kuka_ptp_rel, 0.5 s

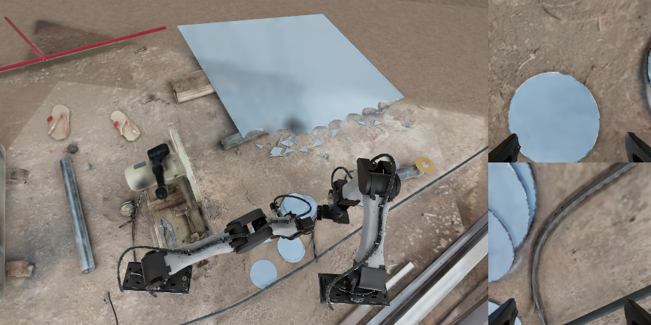R joints -5 151 63 -3 0 0, 312 -337 72, -2 1 -100, -8 -100 0, 92. L joints -65 184 137 -49 -29 -85, 274 -84 53, 40 28 -87, 36 -92 -14, 92. Camera -111 44 1224, 52 1 -85, 5 -100 2

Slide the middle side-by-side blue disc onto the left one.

R: PTP_REL {A1 0.00, A2 0.00, A3 -0.03, A4 0.00, A5 0.11, A6 0.00}
R: GRIP(92.5)
L: PTP_REL {A1 0.06, A2 -0.58, A3 -1.17, A4 0.81, A5 0.14, A6 -0.13}
L: GRIP(93.0)
